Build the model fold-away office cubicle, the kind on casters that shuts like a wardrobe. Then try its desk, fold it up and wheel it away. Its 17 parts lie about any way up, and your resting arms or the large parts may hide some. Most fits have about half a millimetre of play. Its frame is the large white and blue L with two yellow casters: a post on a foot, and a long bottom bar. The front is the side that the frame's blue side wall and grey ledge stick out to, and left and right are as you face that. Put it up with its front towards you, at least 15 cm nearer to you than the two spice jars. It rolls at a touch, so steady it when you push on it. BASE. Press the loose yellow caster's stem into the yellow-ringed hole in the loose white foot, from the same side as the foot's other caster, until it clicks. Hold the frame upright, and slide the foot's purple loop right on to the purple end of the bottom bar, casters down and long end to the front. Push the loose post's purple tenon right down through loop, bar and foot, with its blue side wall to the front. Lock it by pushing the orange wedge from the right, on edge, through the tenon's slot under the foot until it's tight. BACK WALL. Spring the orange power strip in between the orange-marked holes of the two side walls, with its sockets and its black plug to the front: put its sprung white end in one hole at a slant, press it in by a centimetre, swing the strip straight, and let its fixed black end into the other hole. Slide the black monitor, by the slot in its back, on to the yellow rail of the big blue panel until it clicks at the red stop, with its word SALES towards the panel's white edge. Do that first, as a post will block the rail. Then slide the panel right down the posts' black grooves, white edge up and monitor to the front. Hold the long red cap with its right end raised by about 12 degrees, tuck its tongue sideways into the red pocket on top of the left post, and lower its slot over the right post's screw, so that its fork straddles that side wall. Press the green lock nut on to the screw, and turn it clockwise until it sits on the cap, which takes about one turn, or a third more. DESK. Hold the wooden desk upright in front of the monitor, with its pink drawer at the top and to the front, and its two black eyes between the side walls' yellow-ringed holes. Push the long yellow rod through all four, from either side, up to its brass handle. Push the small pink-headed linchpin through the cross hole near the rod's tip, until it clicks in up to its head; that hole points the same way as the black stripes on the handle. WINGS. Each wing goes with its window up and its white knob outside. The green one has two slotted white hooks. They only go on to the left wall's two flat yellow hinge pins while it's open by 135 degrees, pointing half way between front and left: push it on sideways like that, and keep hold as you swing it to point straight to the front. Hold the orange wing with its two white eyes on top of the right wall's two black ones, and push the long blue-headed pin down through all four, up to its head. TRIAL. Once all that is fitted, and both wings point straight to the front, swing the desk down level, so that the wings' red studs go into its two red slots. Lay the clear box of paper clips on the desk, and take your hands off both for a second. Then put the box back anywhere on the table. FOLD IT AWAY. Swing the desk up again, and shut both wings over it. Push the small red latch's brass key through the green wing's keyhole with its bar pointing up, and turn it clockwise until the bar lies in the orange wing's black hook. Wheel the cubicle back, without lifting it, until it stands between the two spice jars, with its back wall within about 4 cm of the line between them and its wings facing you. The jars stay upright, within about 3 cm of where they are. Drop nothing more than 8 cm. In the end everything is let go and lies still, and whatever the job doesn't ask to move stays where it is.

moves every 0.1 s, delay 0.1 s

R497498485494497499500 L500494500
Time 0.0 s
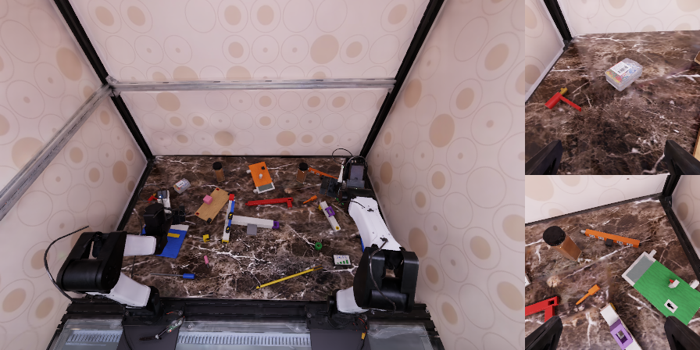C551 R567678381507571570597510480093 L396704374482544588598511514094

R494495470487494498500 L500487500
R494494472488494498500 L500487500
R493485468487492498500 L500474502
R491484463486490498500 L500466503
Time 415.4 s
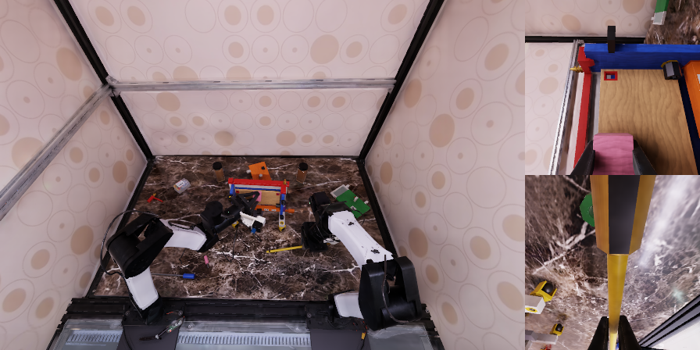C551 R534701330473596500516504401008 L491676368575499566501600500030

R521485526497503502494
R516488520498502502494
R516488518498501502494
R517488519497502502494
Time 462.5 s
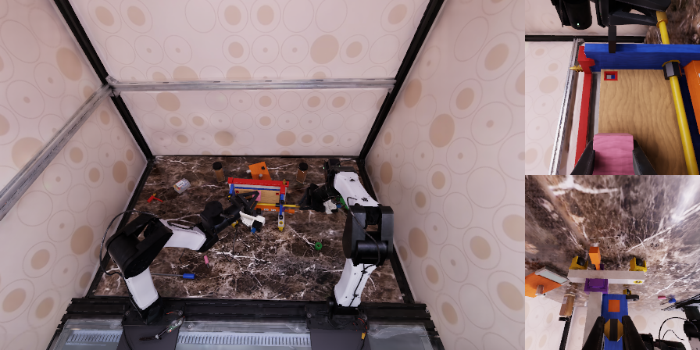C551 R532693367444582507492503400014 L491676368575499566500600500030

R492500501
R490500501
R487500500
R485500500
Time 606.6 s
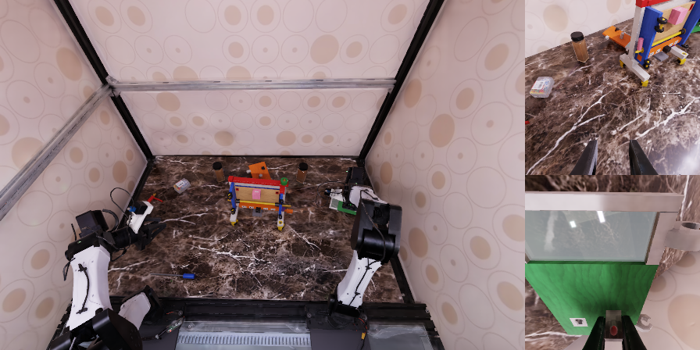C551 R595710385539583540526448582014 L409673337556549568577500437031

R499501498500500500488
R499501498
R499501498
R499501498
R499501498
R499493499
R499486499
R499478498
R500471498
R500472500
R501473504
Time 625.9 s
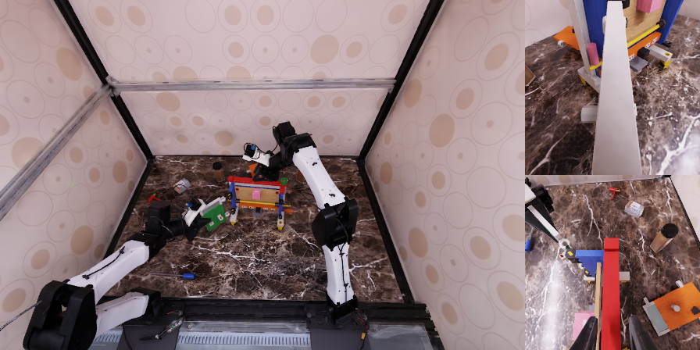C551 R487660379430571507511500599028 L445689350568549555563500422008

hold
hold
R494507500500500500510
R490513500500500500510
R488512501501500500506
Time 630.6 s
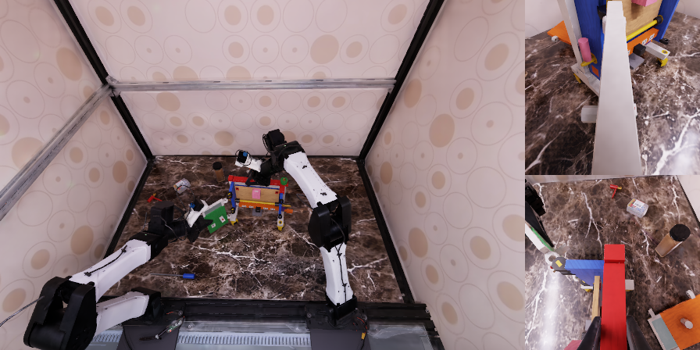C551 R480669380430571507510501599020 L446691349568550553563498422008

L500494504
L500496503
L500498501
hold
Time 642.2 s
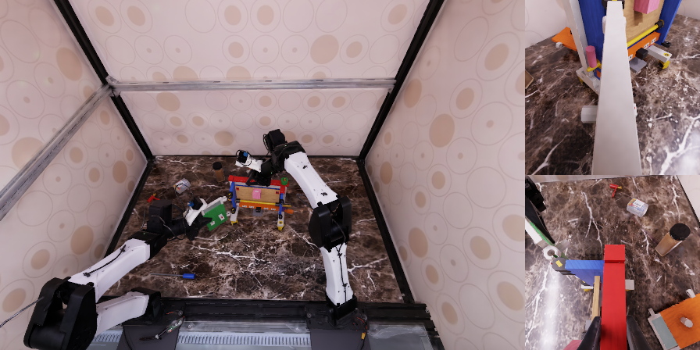C551 R480669379430571507510501599020 L446689350568549554562500422008

L500501500
L501501501
L502501501
L502501501
L502499502
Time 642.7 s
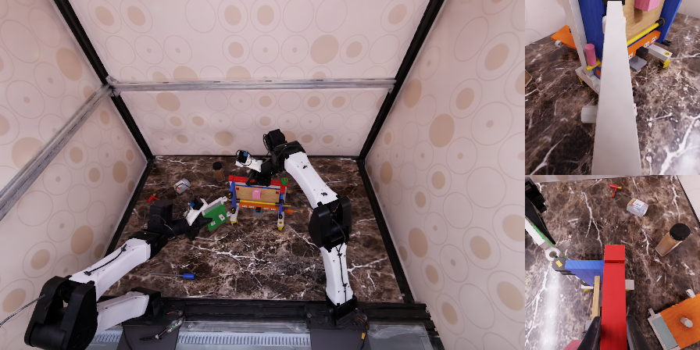C551 R480669379430571507510501599020 L446690350568550554562500422008

L501499502
L501499502
L500499502
L500499501
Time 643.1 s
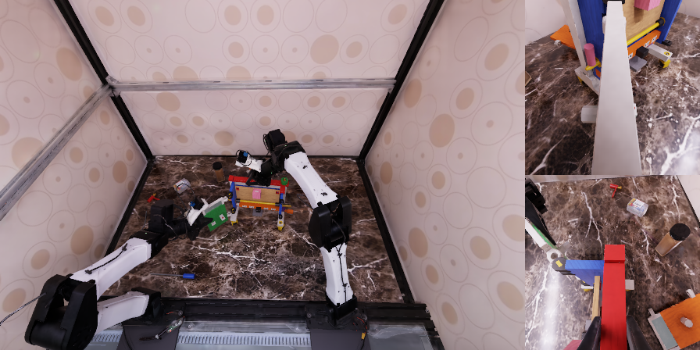C551 R480669379430571507510501599020 L446690350568550554562500422008

hold
L500498501
hold
hold
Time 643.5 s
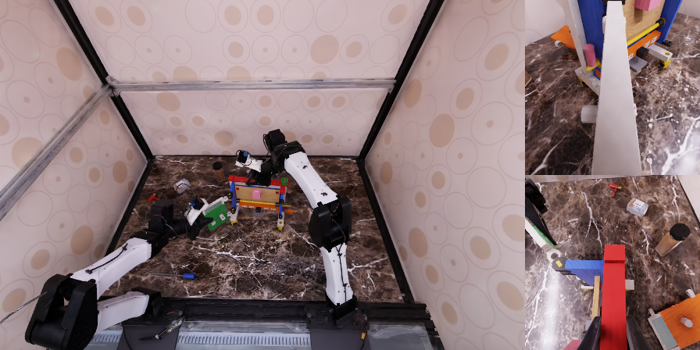C551 R480669379430571507510501599020 L446690351568550554562500422008

hold
hold
L500498500
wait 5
R499500500
R498500500
R497500499
R497500499
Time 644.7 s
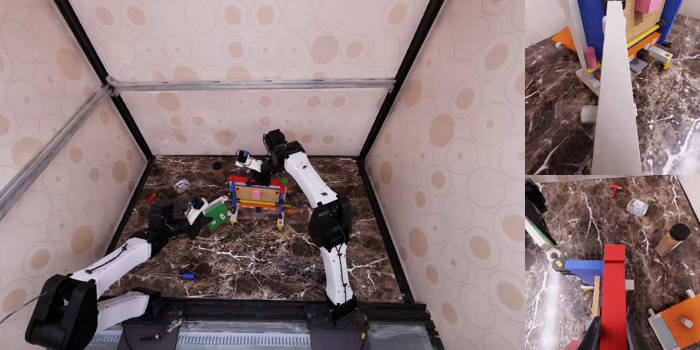C551 R480668379430571507510501599020 L446689351568549554562500422008

R497500499
R496500498
R497500498
R498500498
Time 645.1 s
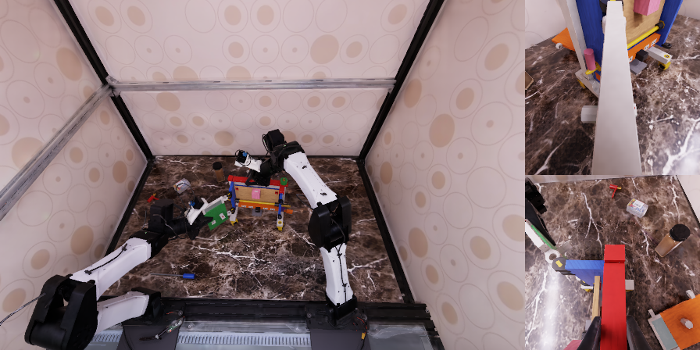C551 R479668379430571507511501599020 L446689351568549554562501422008

R499500499
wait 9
R500501499
R500501498
R499501497
R499501497
R500501497
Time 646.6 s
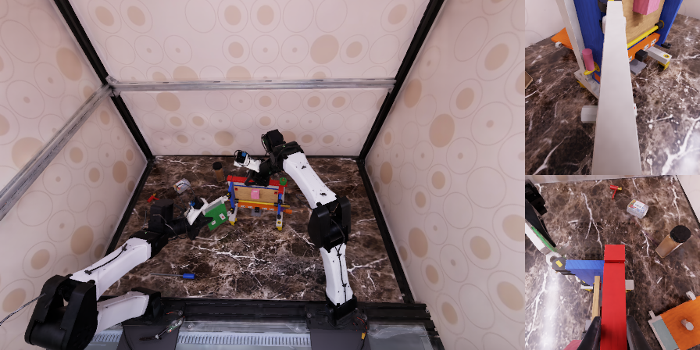C551 R479668379430571507510500599020 L446689351568549554562500422008

R501501497
R501501497
R501501497
R501501497
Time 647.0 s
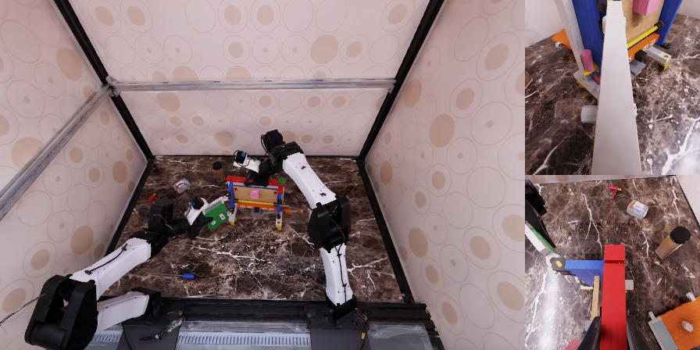C551 R478668379429570508510500599020 L446689351568549554562500422008

R500500500500500500490
hold
hold
hold
L500500501
L499500501
L499500502
L499500502
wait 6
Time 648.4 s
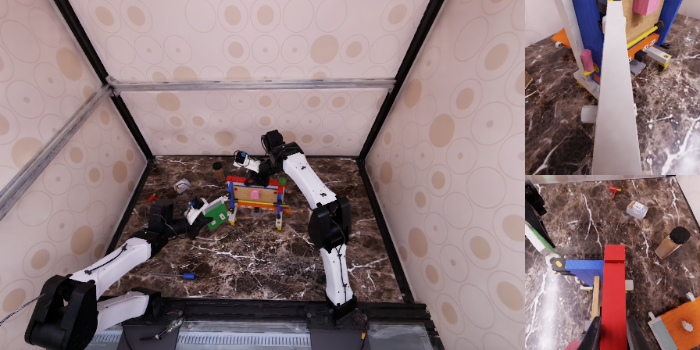C551 R478668379429570508510500599020 L446689351568550554562500422008

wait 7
L499500501500499500493
L498500502
L498500502
L497500502
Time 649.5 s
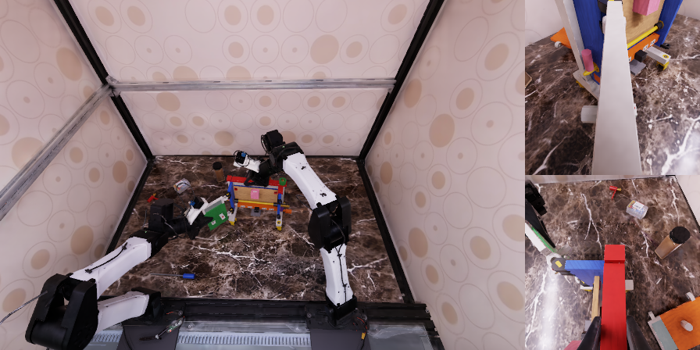C551 R478668379430571508511500599020 L446689351568550553562499421008

L497500502
L497500502
L497500502
L497500502
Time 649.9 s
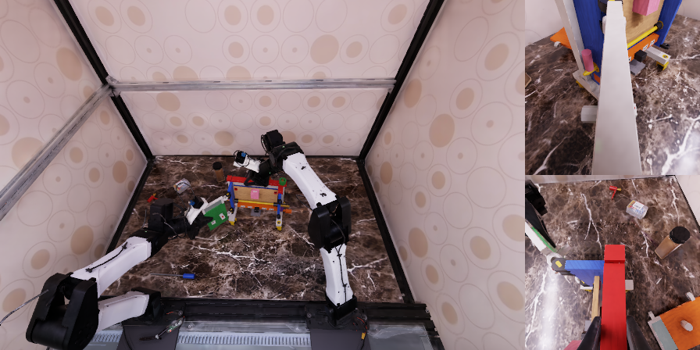C551 R478668379430571508511500599020 L446689351569549553561499421008

L497500502
L498500501
hold
hold
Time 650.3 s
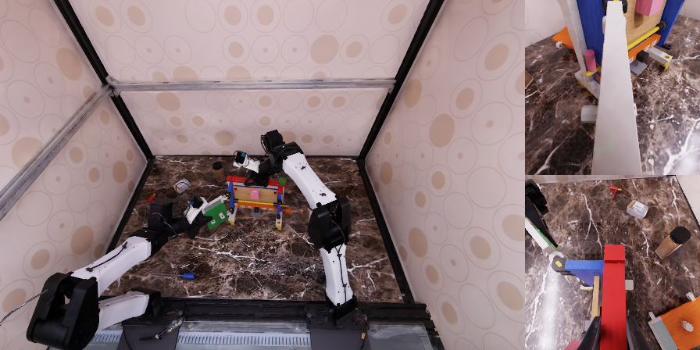C551 R478668379430571508510500599020 L446689351568549554562499422008

hold
L500500501
L502500502
L503500503
L504500504
L505500505
L506500506
L506500506
L506500506
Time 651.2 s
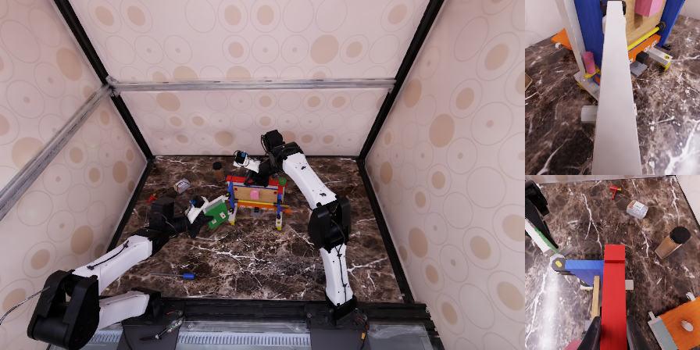C551 R478668379430571508510500599020 L447689353568549554562500421008

L503500504
L502500503
L501500502
L501500502
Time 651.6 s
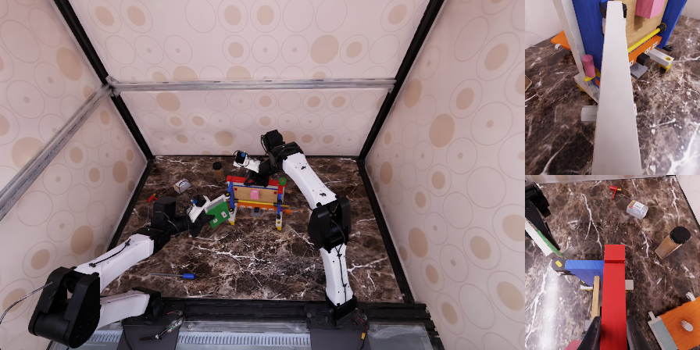C551 R478668379430571508510500599020 L448689353568549554562500421008

L501500502
L501500502
L501500502
hold
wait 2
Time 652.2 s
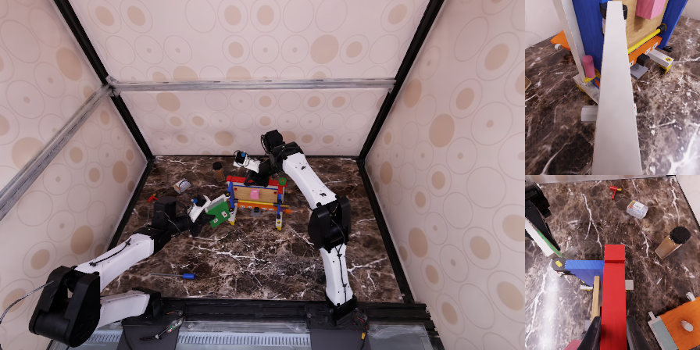C551 R478668379430571508510500599020 L448689353568549554562499421008

L503500499500494500493
L505500497500489500493
L506500494500485500493
R497500497 L504501492501483500493
R497500497 L505501491501481499493
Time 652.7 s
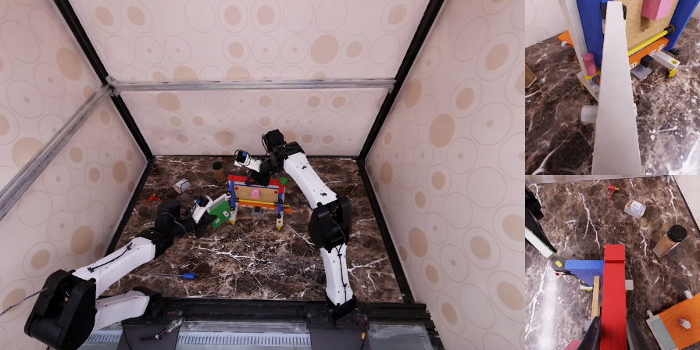C551 R479668380430571509512499599020 L450689352561551561571500430008

R497500497 L507501491501479499493
R497500497 L507502491501477499493
R497500497 L507502491501477499493
R498500497 L508502492501477500493
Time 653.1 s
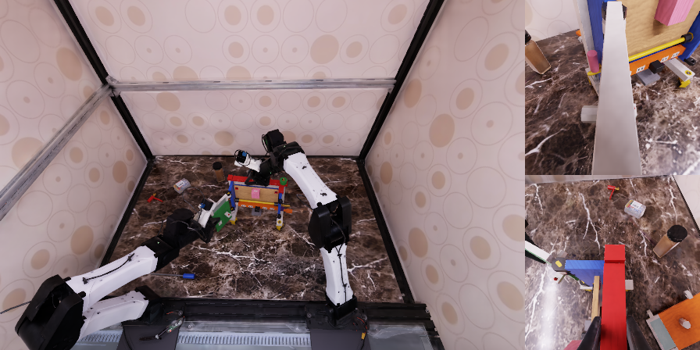C551 R479668380430571509511499599020 L454689350545551574585499448008

R497500497 L508502493501477500493
R498500498 L504502496501484500493
L503501498500485500493
L503501498500487500493
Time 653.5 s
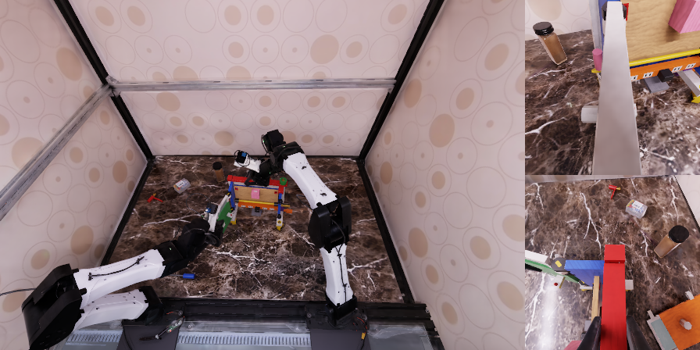C551 R479669380430571508511499599020 L457689348530549582594500465008

L505501497500486501493
L505501498500486501493
L505501498499486500493
L505501498499486500493
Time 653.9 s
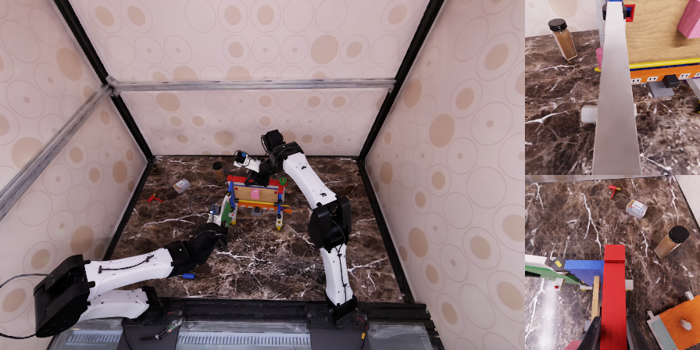C551 R479669380430571508511499599020 L459689347517549585598500480008

L504501498499489500493
L501501498500494500493
hold
L498501499
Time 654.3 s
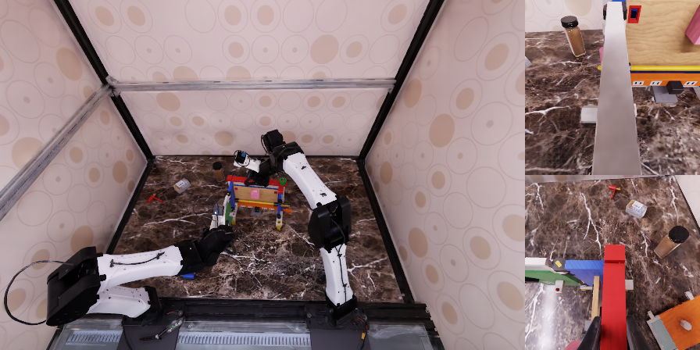C551 R478668379430571508511499599020 L461689347510549587599500489008

hold
hold
hold
R501500500 L499500500
R500500500 L500500500
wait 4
R500500500500500500514 L500500500500500500514
R500500500500500500512 L500500500500500500512
R500500500500500500510 L500500500500500500510
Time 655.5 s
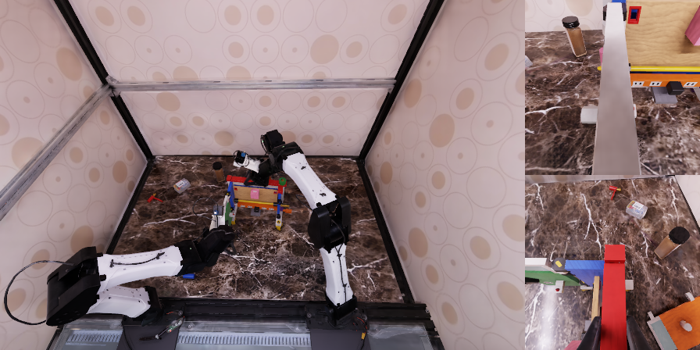C551 R477668378428569506509500600031 L461689347510548587599498489019

R506502505501502498500 L498503499
R509503508502503497500 L497504498
R510504509502504497500 L498504498
R510503509502504497500 L497504498
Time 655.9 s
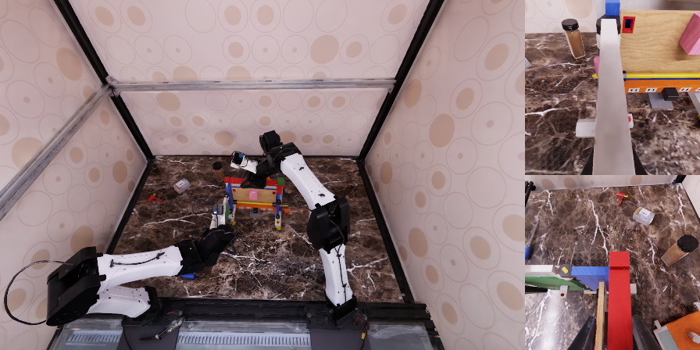C551 R475668377427568504507501600031 L461688347511548587599498489019

R508503508502503497500 L497504498
R507503507502503497500 L497503498
R507503506502503497500 L498503499
R505502505 L499502499
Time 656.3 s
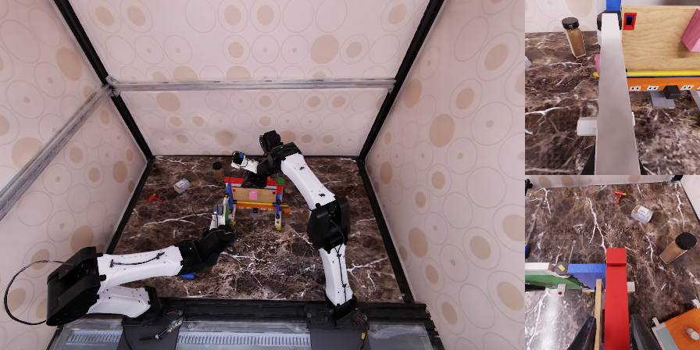C551 R477668378429570506509501600031 L461689347510549587599499489019

R503500503
R500497502
R499497501
R499496500
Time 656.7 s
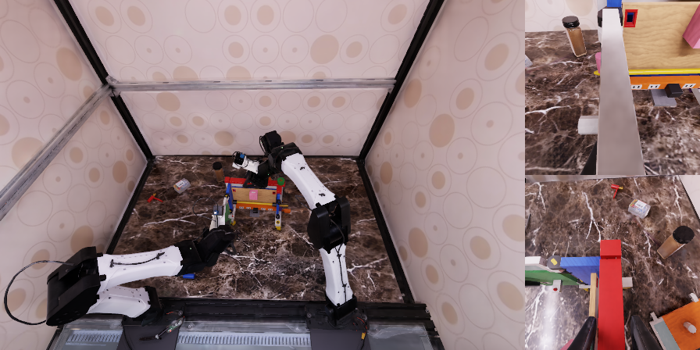C551 R478669379430571507510500599031 L461689347510549587599500489019

R499496500
R499497500
R499498500
hold
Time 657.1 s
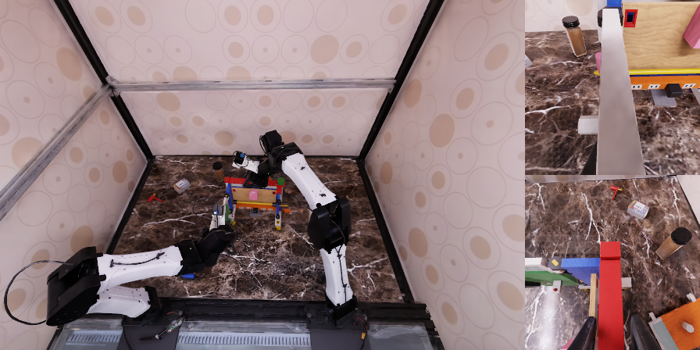C551 R478668379430571508510499599031 L461689347510549587599500489019

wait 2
R504496499 L499497495
R509491499 L499494489
R514486498 L497489482
R519480497 L495485478
